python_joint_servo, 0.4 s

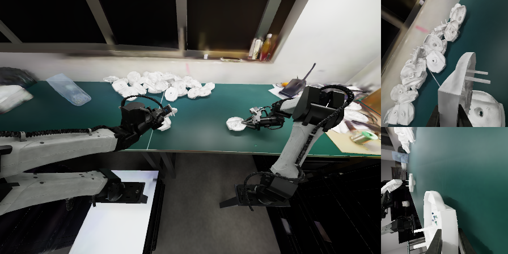R joints -27 135 88 -65 -63 -36, 388 -337 27, 24 87 -42, 8 -45 -89, 19. L joints -30 70 26 25 -11 47, 340 154 162, 90 -29 -33, -43 -52 -73, 18. Camera -71 -4 557, 62 1 -78, 2 -100 0
right.servo_j([-0.463, 2.358, 1.531, -1.133, -1.094, -0.633])
right.gripper.move(0.019)
left.servo_j([-0.515, 1.221, 0.451, 0.432, -0.194, 0.823])
left.gripper.move(0.018)

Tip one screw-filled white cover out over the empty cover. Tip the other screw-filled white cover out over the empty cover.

right.gripper.move(0.015)
left.servo_j([-0.573, 1.236, 0.503, 0.362, -0.162, 0.405])
left.gripper.move(0.015)
